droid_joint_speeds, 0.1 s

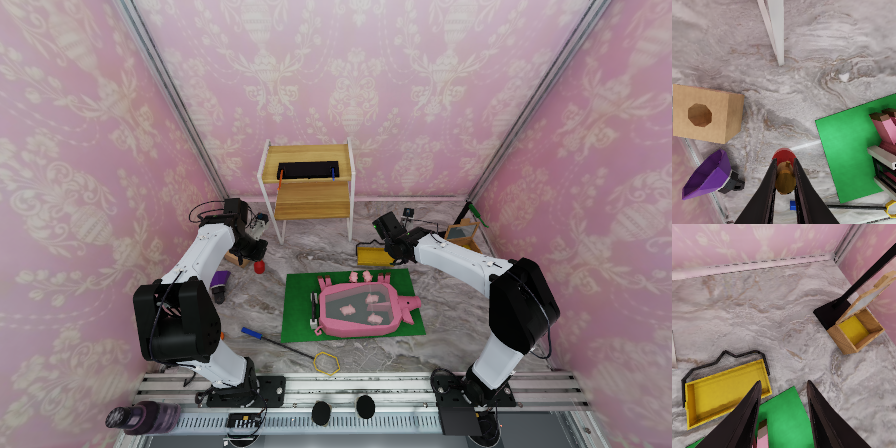R joints 33 105 77 -37 40 42, 408 -172 136, 61 -37 -70, -38 -91 16, 48. L joints 6 96 77 -56 6 21, 360 321 135, 27 -8 -96, -29 -96 0, 18. Camera -51 64 797, 63 0 -77, 0 -100 0

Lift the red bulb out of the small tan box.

[0.13, 0.18, 0.37, -0.43, -0.40, 0.03, 0.48, -0.45, 0.09, 0.02, -0.27, -0.19, -0.38, 0.84]
